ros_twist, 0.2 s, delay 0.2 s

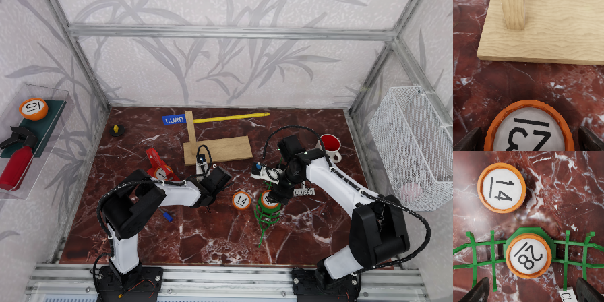R 274 -155 106, 10 29 -95, 95 -31 1, 83. L 350 96 28, 70 14 -70, 21 -98 0, 87. Camera -146 6 945, 57 0 -82, 2 -100 1

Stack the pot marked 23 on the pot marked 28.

right_twist: {linear: {x: 0.000, y: 0.000, z: 0.000}, angular: {x: 0.00, y: 0.00, z: 0.00}}
right_gripper: {position: 0.084}
left_twist: {linear: {x: -0.065, y: 0.018, z: 0.126}, angular: {x: 0.02, y: -0.02, z: -0.13}}
left_gripper: {position: 0.088}
